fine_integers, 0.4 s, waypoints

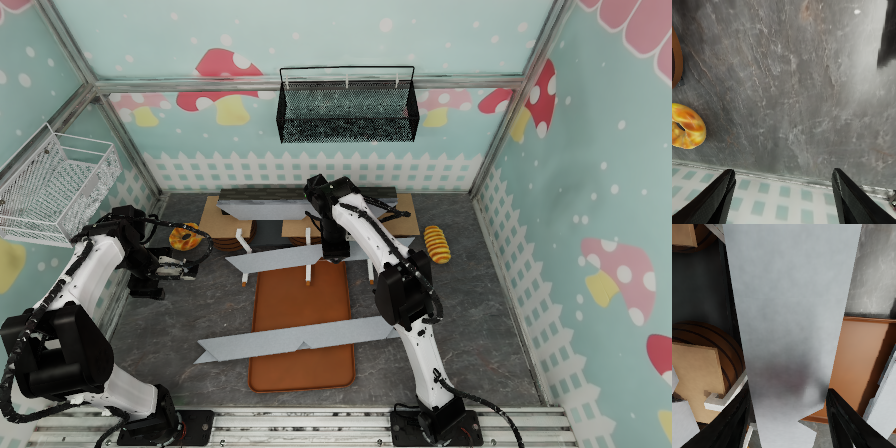R 399 -74 139, 10 -1 -99, -99 -12 -10, 59. L 310 365 130, 16 0 -99, -99 -1 -16, 78. Camera -119 -75 894, 63 0 -78, 0 -100 0
39931,-7391,13893,-23029,20407,-1269,5913,30982,36505,12987,-21465,21258,-1698,7791

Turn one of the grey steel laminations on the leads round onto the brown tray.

40624,-4875,9446,-23049,21143,-384,5434,30965,36495,12984,-21465,21261,-1696,7774
